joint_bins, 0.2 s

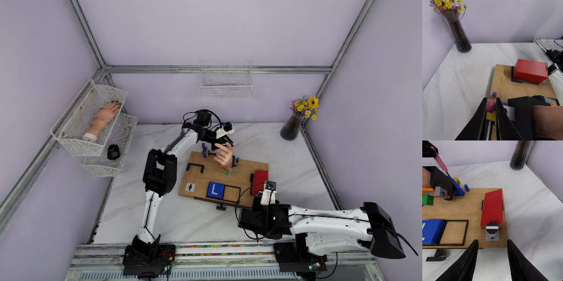R joints 76 69 43 -60 55 87, 178 -160 140, 79 -17 -59, -22 -98 0, 44. L joints -23 130 114 -37 56 48, 440 -43 175, -3 -89 -45, -100 3 1, 15. Camera -119 71 883, 63 -2 -77, -2 -100 1

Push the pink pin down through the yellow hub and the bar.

128 128 128 128 128 128 117 128 128 125 131 128 128 0
